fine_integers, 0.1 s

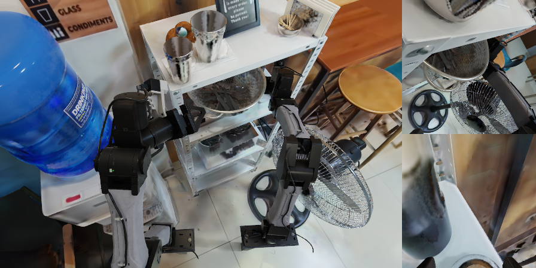R 599 -272 -281, 92 -9 -39, -10 -100 -1, 59. L 250 70 -25, 63 -65 -42, -24 -69 69, 81. Camera -83 47 458, 50 0 -87, -5 -100 -2
59913,-27155,-28116,25717,-1321,17137,5948,25022,7000,-2529,21390,679,9222,8098

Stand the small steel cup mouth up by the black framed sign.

59497,-27678,-29509,26157,-1055,16524,5982,25041,6992,-2518,21386,674,9224,8178
